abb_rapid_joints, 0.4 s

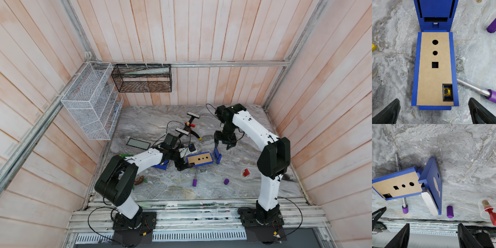R joints 23 114 107 -89 -10 29, 310 -140 148, -17 12 -98, -12 -99 -10, 60. L joints -30 94 51 -12 31 38, 285 38 68, 15 -69 -71, -98 -21 0, 89. Camera -117 59 880, 63 -1 -78, -2 -100 0
T_ROB_R: MoveAbsJ [23.5,113.5,106.7,-89.3,-10.0,29.0], vmax, fine, tool0;
T_ROB_R: g_MoveTo 59.9;
T_ROB_L: MoveAbsJ [-29.9,94.1,50.5,-12.4,31.3,37.9], vmax, fine, tool0;
T_ROB_L: g_MoveTo 88.7;

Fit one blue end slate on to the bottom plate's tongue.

T_ROB_R: MoveAbsJ [29.0,110.2,103.7,-83.5,0.2,18.5], vmax, fine, tool0;
T_ROB_R: g_MoveTo 54.1;
T_ROB_L: MoveAbsJ [-30.0,94.2,50.2,-12.3,31.5,38.0], vmax, fine, tool0;
